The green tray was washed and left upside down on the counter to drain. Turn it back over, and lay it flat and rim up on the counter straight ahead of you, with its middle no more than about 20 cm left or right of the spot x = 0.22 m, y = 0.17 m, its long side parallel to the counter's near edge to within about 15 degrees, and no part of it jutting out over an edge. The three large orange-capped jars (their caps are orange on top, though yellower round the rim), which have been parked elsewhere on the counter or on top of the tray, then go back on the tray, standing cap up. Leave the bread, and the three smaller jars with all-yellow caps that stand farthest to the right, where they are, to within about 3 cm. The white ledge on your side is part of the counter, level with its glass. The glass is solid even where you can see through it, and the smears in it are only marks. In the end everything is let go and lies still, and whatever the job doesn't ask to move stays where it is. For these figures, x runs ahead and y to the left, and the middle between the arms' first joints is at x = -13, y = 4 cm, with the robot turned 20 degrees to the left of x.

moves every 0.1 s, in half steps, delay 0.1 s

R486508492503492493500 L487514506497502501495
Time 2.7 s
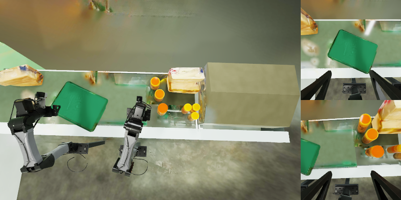C578 R485744286503588548600500493092 L348743293504588548600498495092

R472516484505484487500 L475528509497504503495
R444528469511468474500 L458548518494508504490
R428522460521456463500 L448560527492512503492
R417524454528446453500 L437574539491518505485
R416526457532444448500 L427586546493522506488
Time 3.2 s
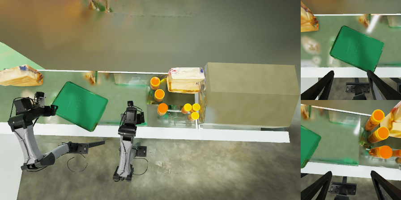C578 R471753278502587550598488517092 L339752294501591541600501495075

R418532463533444446500 L422594548493524508483
R421534466533446446500 L420594549494526509488
R425532467534450447500 L416592552494528509483
R425530467537454450500 L414592552494528509488
R427530468538458453500 L414594552494528509483
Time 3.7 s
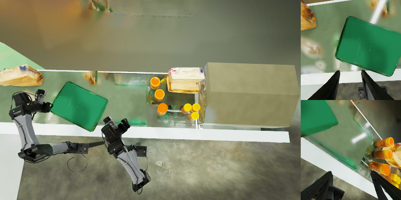C578 R451764266500580561571457556092 L323771300501595532599504486050

R426530470540462456500 L416598548493528508488
R427530468541464458500 L415598545492526510483
R423538467539466457500 L411598544490524509488
R427550462541472458500 L407590544491524511483
R433554458543476463500 L402580549494522515489
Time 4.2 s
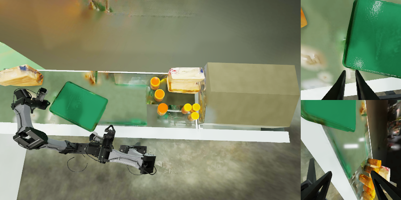C578 R430776253497567574521428566092 L305795308503598521596503472019

R448566453548488472500 L419558541497520514491
R461572452552500478500 L436540530497516512500
R479576451555514488500 L451528521496512509500
R494576450558522491500 L456524517497510507500
R501564466556520499500 L468518511498508506500
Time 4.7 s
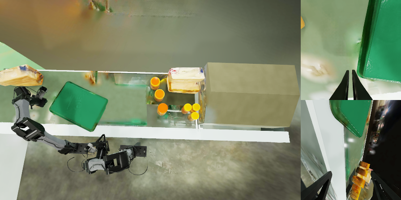C578 R420799240507546589495411546092 L294806314499598519593508463009

R501552481551516508500 L480512503497504503500
R506540502544510509500 L487502501
R504536512539504505500 L488500502
R501520524530498501500 L491500501
R500510532522496498500 L491502501
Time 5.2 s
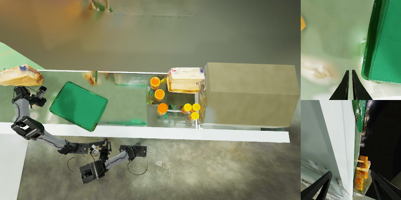C578 R421814238514526596501403526092 L292807315498598519592509462009

R496494526515494500500 L492502499
R498488521512496496500 L492502499
R502486512510494491500 L492502499
R503484510509496489500 L492502499
R505484509509496489500 L492502499
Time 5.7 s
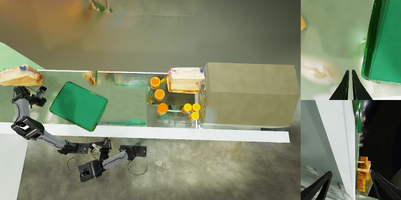C578 R420816240513522597506403522092 L292807315498598519592509462009

R505484509509496489500 L494502500
R505484509509496489500 L497502497
R505484509510496487500 L500502496
R505484509508496486500 L502502496
R505486509508496486500
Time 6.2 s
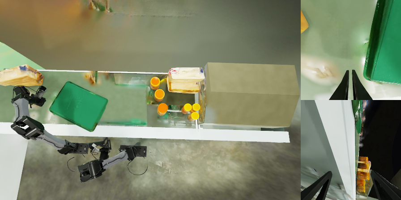C578 R419816240512522597506403522092 L291807315497598519592510462009

R505484509508496486500 L502502496
R505484509508496486500
R505484509508496486500
R507484509508496486500
R507484509508496486500
R507484509508496486500
R507484509508498486500
R508482507509498484500
R507482509509498484500 L502500496
R507482509509498484500 L502500496
R507482509509498484500
R508482507509496484500 L503502497
R508482507509496484500 L503502497
R508482507508498486500 L503502497
R508482507508498486500
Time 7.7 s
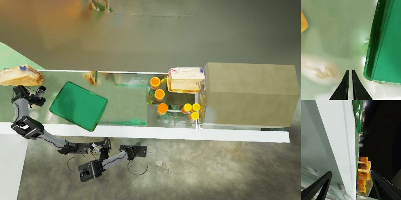C578 R419816240512522597507403521092 L291807315497598519592510462009

R508482507508498486500
R508482507508498486500 L502520494
R508482507508498486500 L502538490
R508482507508498486500 L505546489
R508482507508498486500 L509550489
R508482507508498486500 L509542495
R509482506506498485500 L509536499
R507482505505498487500 L526532493
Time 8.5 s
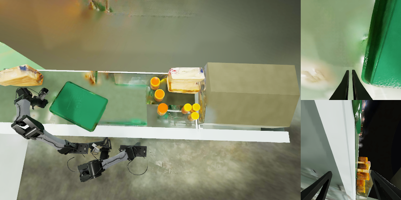C578 R419816241512520597505402520092 L292814312500599516592507462009

R506486502504498491500 L544530488505502504500
R506488502504500491500 L569516478507498505500
R506490502503500493500 L597512468504494502500
R506492502503500493500 L620512460499490497500
R504492502501500492500 L500500500500500500500
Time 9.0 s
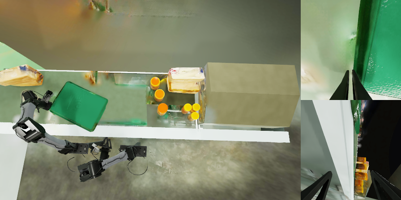C578 R420815241511519598503402519092 L299816309495598519592512462009

R504492502501500492500 L500500500
R504492502501500492500 L491502507
R504492502501500492500
R504492502501500492500 L508502501
R504492502501500492500 L508502501
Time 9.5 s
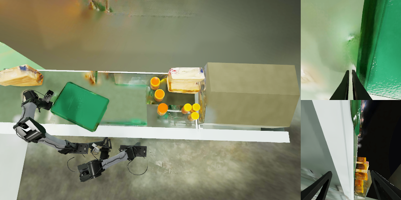C578 R420815241512519598503402519092 L299816310494598519592512462009

R504492500500500494500 L508502501
R504494500 L508502501
R503496499 L508502501
L508500501
L508502501
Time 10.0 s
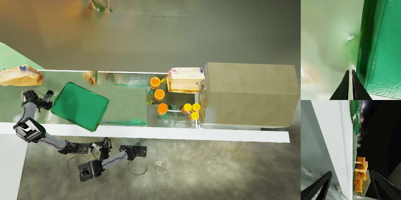C578 R420814241512518598502402518092 L299816310494598519592512462009

L514502497501502498540
L522500494501502498540
L536504485498500495540
L550508473497498492540
L568510465495496491534
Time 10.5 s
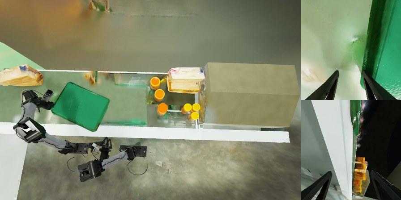C578 R420814242512518598500402518092 L298815311491597522591516463077

L583514460493496491515
L592514460493494491500
L595514458493492491500
L598514455493490491500
L598512455494488493500
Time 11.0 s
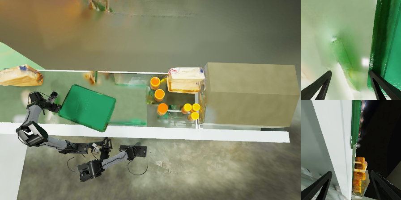C578 R420814242512518598500402518092 L310814307493598521592514463092

L500500500500500500500
L500500500
L482500512
L490500504
L496500505
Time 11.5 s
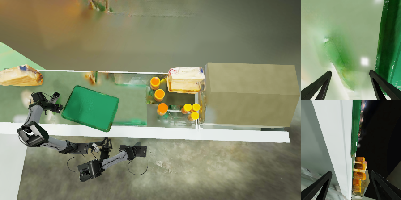C578 R420814242512518598500402518092 L312815306494598520592513463092

L496500505
L500494504
L504490502502498501500
L516490498
L527490492502496501500
L542490482502492501500
L560492475502490501500
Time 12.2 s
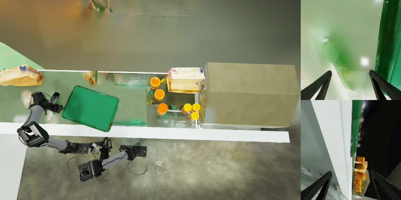C578 R420814242512518598500402518092 L314815305494598519592512463092

L571492468502488501500
L576490468504484502500
L578492467506482502500
L580492468506480502500
L577490469507480503500
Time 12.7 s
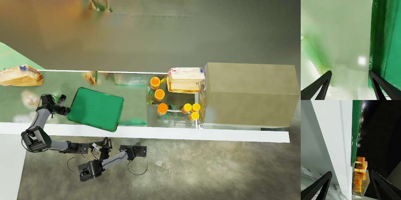C578 R420814241512518598500402518092 L328815299494598517593511466092

L577490469506478502500
L576490468506478502500
L576492466506476502500
L574492465507476503500
L573492463506476502500
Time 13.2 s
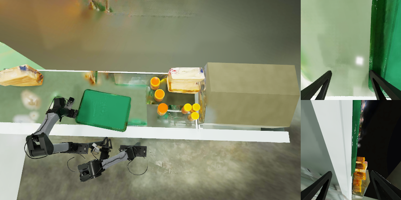C578 R420814241512518598500402518092 L345815294492598517595512472092

L571492462506474502500
L570492461504474502500
L562494458504474502500
L553494459504476502500
L538494464504476502500
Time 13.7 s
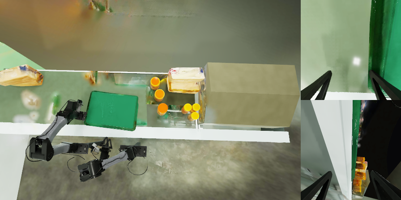C578 R420814241512518598500402518092 L362814288491598517597513478092

L527494470504480502500
L505466483504482502500
L489438491503486503500
L501416520508490501500
L522400552513492499500
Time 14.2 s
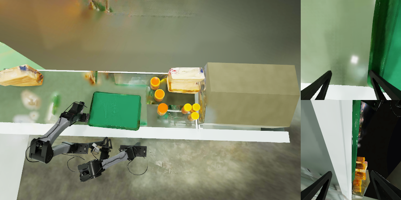C578 R420814241512518598500402518092 L367810285490598515598512485092

L553428571516492498500
L574462573512492496500
L590496571507492499500
L592502576510490497500
L593492590517488496500
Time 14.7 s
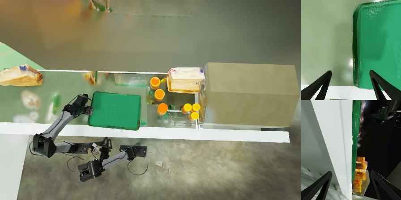C578 R420814241512518598500402518092 L382803300493598520598510485092

L595486595522488494500
L596486599524488495500
L598486600525488493500
L601486603525488493500
L602486604525488493500
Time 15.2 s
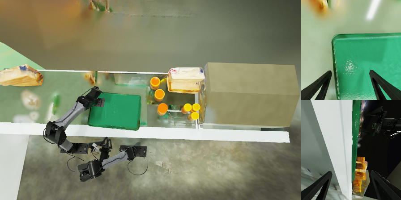C578 R420814241512518598500402518092 L400804315496597525599507488092

L602486604523488492500
L598490598522488494500
L593492590519488495500
L587494583517488496500
L566496561512490498500
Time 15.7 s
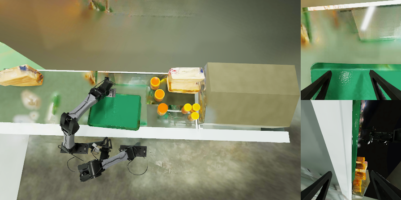C578 R420814241512518598500402518092 L422804336502593537600501491092

L545496544508490501500
L527496528506492502500
L526496528507492503500
L516498515505492504500
L508500507505494504500
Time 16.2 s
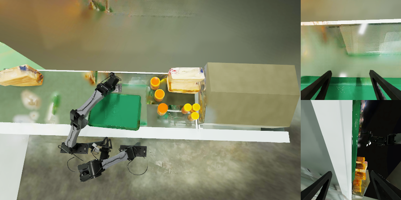C578 R420814241512518598500402518092 L433804346504591541600499493092

L501500498502494505500
L499496502505494504500
L498496504505494504500
L502496505506494502500
L502494505507494503500
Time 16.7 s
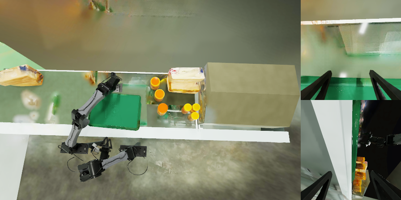C578 R420814241512518598500402518092 L432805345503592539600500493092

L503494508507494503500
L503496508507496503500
L504496506506496502500
L504496506506496502500
L504496506506496502500
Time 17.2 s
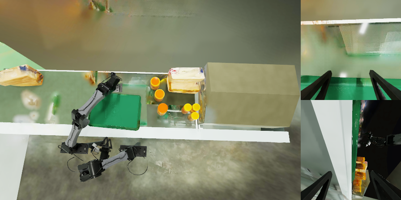C578 R420814241512518598500402518092 L432805345502592539600500493092

L504496506506496502500
L504496506506496502500
L504498506506496500500
L504498506506496500500
L504498506506496500500
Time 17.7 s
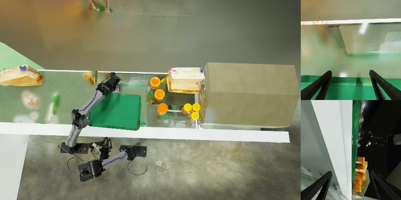C578 R420814241512518598500402518092 L432804345502592539600500494092

L504498506506496500500
L504498506506496502500
L504498506506496502500
L504498506506496500500
L504498506506496500500
L504498506506496500500
L502498505506496500500
L504498506506496500500
L504498506506496500500
L505494509508496501500
L505494509508496501500
L496512509506496500500
L489528511506496500500
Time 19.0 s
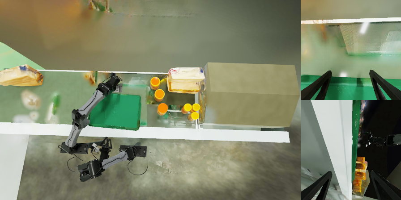C578 R420814241512518598500402518092 L432805345501592539600501494092

L487538512507498499500
L491520518512498496500
L504490528518498492500
L500500500500500500500
L500500500500500500500
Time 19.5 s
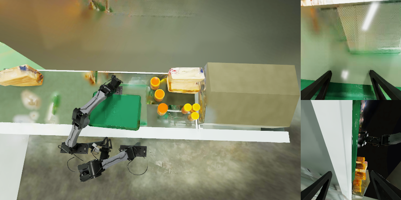C578 R420814241512518598500402518092 L430815342499593536600504494092

L497498497
hold
L498502488501498498500
L497506480502498496500
L496512466
L493514458500498496500
L492514445
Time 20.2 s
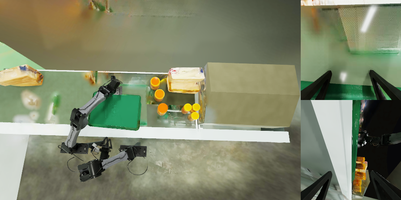C578 R420814241512518598500402518092 L429816341501592539600500496092

L492516434493500501500
L495514422488502502500
L493516415484502502500
L493514406483500504500
L492514402483500504500
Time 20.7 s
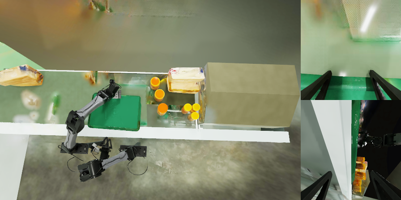C578 R420814241512518598500402518092 L428816333501592538600500496092

L492512397483500504500
L490512397484500502500
L489510399484502502500
L489510400484502502500
L489508405486502503500
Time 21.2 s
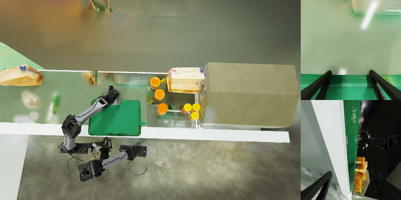C578 R420814241512518598500402518092 L427816320500594535600501497092

L490508407486502503500
L491508427488502502500
L491506447490502503500
L490506461490502503500
L489506468490502503500
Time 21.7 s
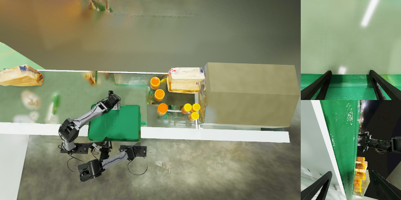C578 R420814241512518598500402518092 L427816311500594533600501497092

L489506468490502503500
L489506468490502503500
L489506468490502503500
L489506468490502503500
L489506468490502503500
L490506470492502503500
L492506473492504503500
L493506475492502503500
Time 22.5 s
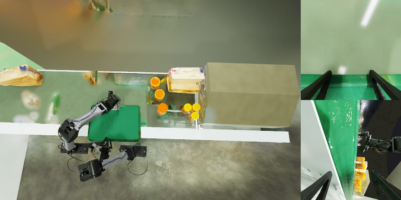C578 R420814241512518598500402518092 L427816310501595532600500497092

L493506480492502503500
L493506480492502503500
L493506480494502504500
L493506480494502504500
L493506480492502503500
L493506480492502503500
L493506480492502503500
L493506480492502503500
L493504480494502504500
L493506480494502504500
L492504482494502504500
L493504484494502504500
L493506486494502504500
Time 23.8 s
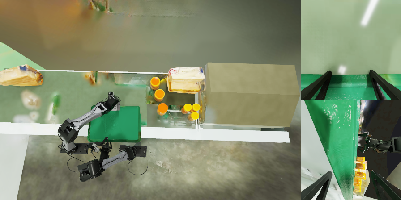C578 R420814241512518598500402518092 L427816309501595531600500497092

L493504486495502502500
R500500500500500500460 L493504486495502502500
R500500500500500500460 L493504486494502504500
R500500500500500500460 L494504489496502505500
R500500500500500500460 L494504489496502505500
R500500500500500500460 L494504489496502505500
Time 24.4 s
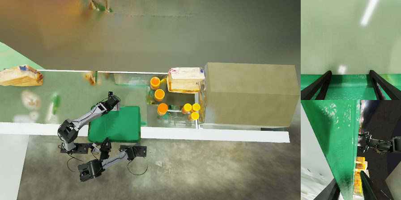C578 R420814241512518598500402518034 L427816308501595531600500497092

R499500502500500500476 L494504489
R500502500501500498478 L494504489
R500502500501500498478 L494504489
R500502500499500497478 L494504489
L494504489496502505500
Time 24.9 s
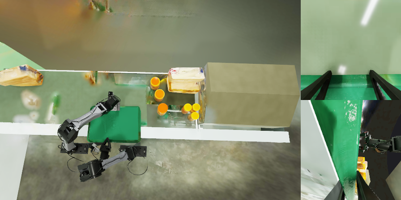C578 R420813241512518598502402518022 L427816308501595531600500497092

R500504500 L494504489
R498504499 L494504489
R498504499 L494504489
R498504499 L494504489
R498504499 L494504489
R500504500 L494504489
R498504499 L494504489
R498504499 L494504489
R498504499 L493504491
R498504499 L493504491
R500504500 L493504491
R498504499 L494504489
R498504499 L487478501
R498504499 L478450511
R500504500 L461412523
R498504499 L448378537502502501500
R500476506494500498490 L426364545510500496500
R500448511488500497490 L408356556523496490500
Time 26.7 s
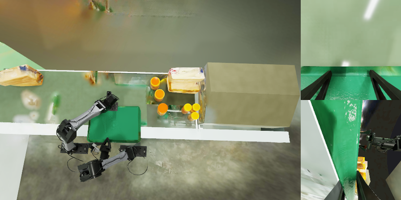C578 R420813242512518598502402518022 L421810306496597522600506494092

R501416518484498498490 L395362557533494488500
R504398523482498497490 L387380549537494489500
R505390535484496496490 L383398543535496493500
R506386543487496495481 L384404548535496493500
R507382557491496494482 L383400550537496493500
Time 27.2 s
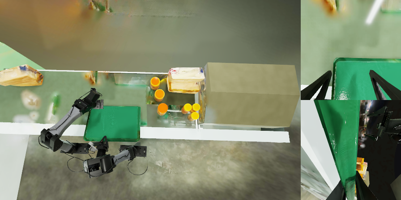C578 R420794246512532594504405532018 L395790307497596529600504499092

R506372565497492492482 L381398549539494494500
R500360569504488491482 L382400541539494494500
R490350572507484492490 L378402535538492496500
R490346573514482497490 L375408527538490498500
R492344574520484504490 L373412520537486500500
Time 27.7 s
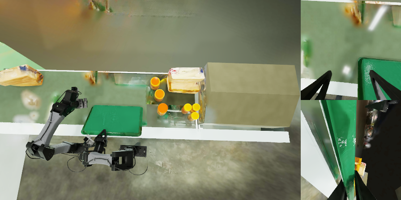C578 R424773257513541590504409541015 L372778307495593537600503505092

R494344573524486510485 L373418511534482501500
R494344573526490517487 L369422503534480501500
R493342571526494532489 L368428496532476502500
R494326569530498544489 L366432489531474504500
R492322557530506570489 L366434485530474506500
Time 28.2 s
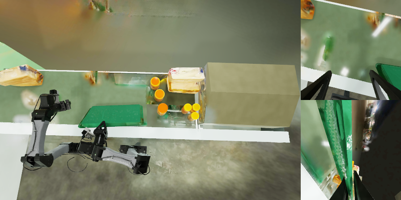C578 R428751270505540592503408539011 L347770301490591541598502521092

R491322544529512594490 L365436482529474508500
R492344531525516609490 L367436483529474509500
R495360524520520620490 L370436484528474511500
R499384519515526629490 L391436497529480514500
R501398518511530634490 L407432506530486516500
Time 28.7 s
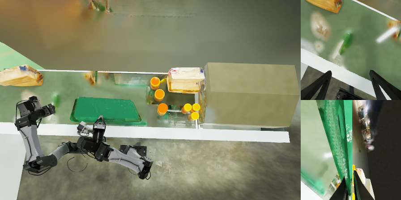C578 R428732276496536593538414535011 L323768290483591539591500541092

R504422517505532636490 L437430522529494518500
R508442516501534636490 L452430532529498518500
R511460515498536637490 L461430538529498518500
R508472516496538637490 L463432539529498518500
R506492517496542637490 L461436538529496518500
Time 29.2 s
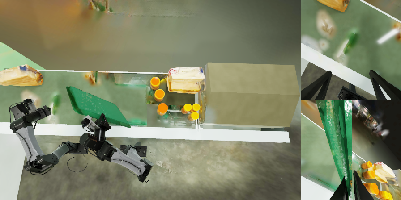C578 R431730278492540591583452529011 L318767288482591538590499544092

R503510519495544634490 L461436538529496518500
R494530521494546631490 L459436537529496518500
R485546522493548629490 L459436537529496520500
R481556525491548624490 L459436537529494520500
R481562525492550622490 L459436537529494520500
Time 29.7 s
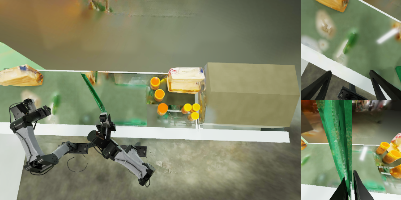C578 R437742279495545589600507502011 L318767288483591539590499543092

R488562525492554620490 L459436537529494520500
R489562526497556620490 L459436537529494520500
R488568530501558619490 L459436537529494520500
R489570532508560620490 L459436537529494520500
R488576536515560618490 L460440535527494518500
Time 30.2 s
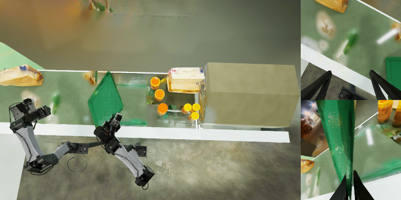C578 R440766279498558582579551465011 L318766288482590540590499543092

R486578540519562613490 L464450531524496516500
R486576544522562610490 L472462527520496515500
R488572547524562607490 L479470526518498514500
R484558550522552589490 L479470526518498514500
R480542550522542574490 L479470526517498511500
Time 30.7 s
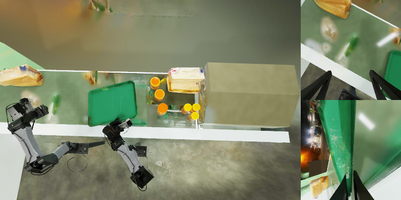C578 R442795279498562579531575442011 L316763289480588543589499545092

R477530547521530556490 L479474526517498511500
R482528540520522542490 L479474526517498511500
R484522534517516533490 L479474526517498511500
R490520530514512525490 L479474526515498510500
R493518523512510518490 L479474524515498510500
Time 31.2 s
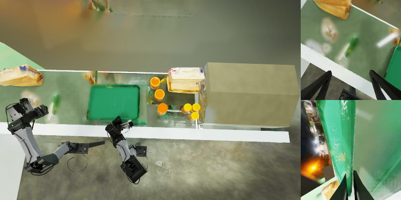C578 R440808283495562579506579439011 L316762289479588543589499545092

R497516518510510513490 L480476522515498510500
R501516513509508510490 L483478521513498510500
R503518510508508507490 L483478521513498510500
R505512509507506505490 L484478519513498510500
R506506507507506505490 L484478519513498510500
